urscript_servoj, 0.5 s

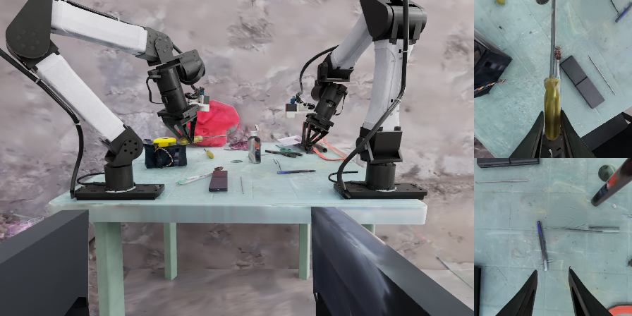R joints 10 86 55 -57 -27 -79, 230 -190 87, -5 46 -89, 100 2 -5, 41. L joints -53 53 42 -60 -5 -15, 129 168 119, 28 -21 -94, -60 -80 1, 22. Camera -657 30 236, 98 0 -21, 0 -100 0
servoj([0.1815, 1.4943, 0.9554, -0.9998, -0.4691, -1.3832]) # right
rq_move(140) # right
servoj([-0.9167, 0.9175, 0.7379, -1.0520, -0.0849, -0.2579]) # left
rq_move(194) # left

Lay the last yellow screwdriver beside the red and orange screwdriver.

servoj([0.2040, 1.4804, 0.8100, -0.9074, -0.5587, -1.5455]) # right
rq_move(142) # right
servoj([-0.7480, 1.1955, 1.1536, -1.1667, -0.1125, -0.3169]) # left
rq_move(252) # left
